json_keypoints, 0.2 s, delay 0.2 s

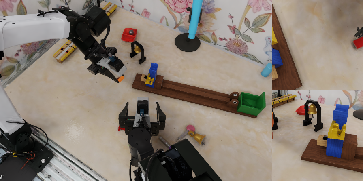R 299 38 83, 85 51 -13, 51 -86 1, 93. L 333 155 122, 10 -64 -77, -96 13 -23, 23. Camera -7 -140 714, 46 30 -83, 54 -84 -1
{"right": {"points": [197.0, -22.8, 99.3, 270.3, 86.7, 82.8, 328.3, -10.7, 84.2]}, "left": {"points": [321.8, 231.2, 214.3, 312.7, 157.9, 117.4, 354.1, 152.1, 127.4]}}

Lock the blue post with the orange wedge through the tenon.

{"right": {"points": [197.1, -22.7, 99.0, 270.3, 86.7, 82.4, 328.4, -10.7, 83.9]}, "left": {"points": [367.8, 239.7, 213.1, 380.1, 136.1, 153.0, 399.5, 137.8, 157.2]}}
